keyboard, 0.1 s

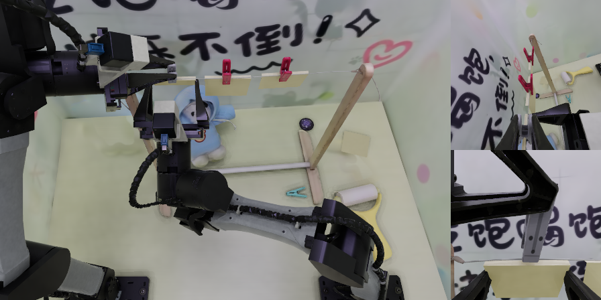R -88 449 321, -1 -40 91, 100 3 3, 77. L -84 373 296, 93 28 25, 12 43 -89, 15. Camera 872, 0 91 41, 100 0 0

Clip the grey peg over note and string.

R> x5 L> x5
